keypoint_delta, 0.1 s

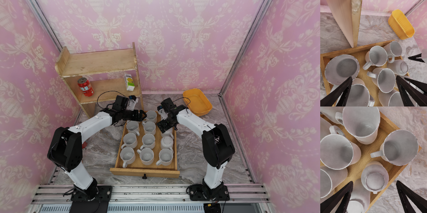R 38 775 479, -20 94 28, 81 0 58, 94. L -136 737 532, 51 72 47, 85 -37 -37, 94. Camera 890, 0 77 63, 100 1 0

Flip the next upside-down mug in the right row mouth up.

R499511503492497505502498508 L500500500504498498496502502
